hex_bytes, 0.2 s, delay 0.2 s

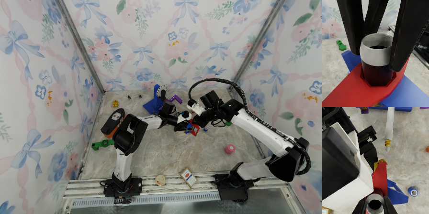R 199 639 409, -35 88 32, 70 2 72, 21. L 184 713 414, 94 28 -19, -19 -1 -98, 29. Camera 859, 1 78 62, 100 -1 0

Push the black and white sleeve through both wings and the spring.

8298047C680880980BFFF800800800800800800FF9
